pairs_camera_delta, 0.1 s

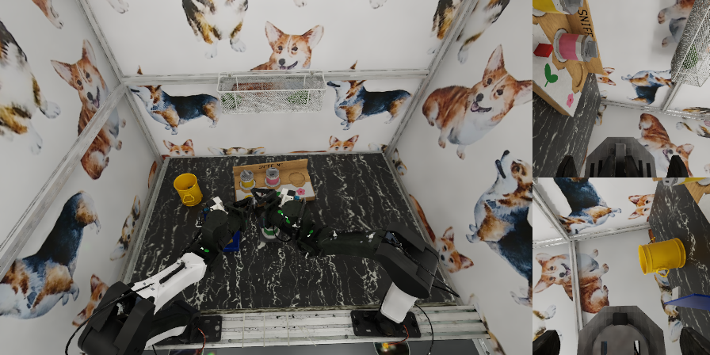R -37 77 810, -71 -44 55, 2 76 64, 84. L -58 80 809, 46 -58 67, -2 -76 -65, 8. Camera 878, -1 -64 -77

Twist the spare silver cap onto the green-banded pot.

R: position x=+2 y=+2 z=-1 rotation rx=+0.1 ry=+0.0 rz=-0.3 grip=+1 | L: position x=+0 y=+0 z=+0 rotation rx=+0.0 ry=+0.1 rz=+0.1 grip=-8
